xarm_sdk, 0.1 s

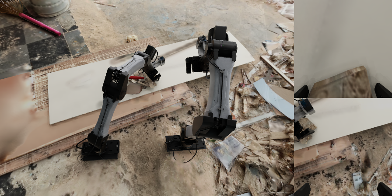R 274 -277 299, 43 0 -90, 0 -100 -1, 95. L 455 -92 18, 18 -33 -93, -87 -49 1, 95. Camera -180 -20 891, 47 -2 -88, -6 -100 -1
right.set_servo_cartesian([273.8, -277.0, 299.4, -179.7, -25.6, -0.2])
right.set_gripper_position(850)
left.set_servo_cartesian([454.8, -91.8, 18.3, 179.7, -22.2, -60.2])
left.set_gripper_position(850)

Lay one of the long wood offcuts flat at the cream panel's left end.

left.set_servo_cartesian([455.7, -90.8, 13.5, 179.8, -22.1, -59.2])
